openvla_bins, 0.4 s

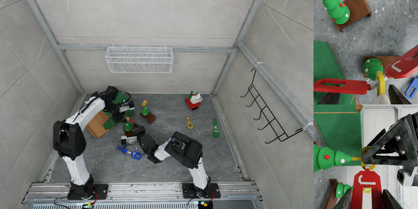R -141 127 853, -51 -66 54, 4 -65 -76, 43. L -209 82 885, 36 48 80, 33 74 -59, 71. Camera 876, 2 -65 -76

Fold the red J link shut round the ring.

134 121 134 129 92 86 0 128 128 128 128 128 128 190
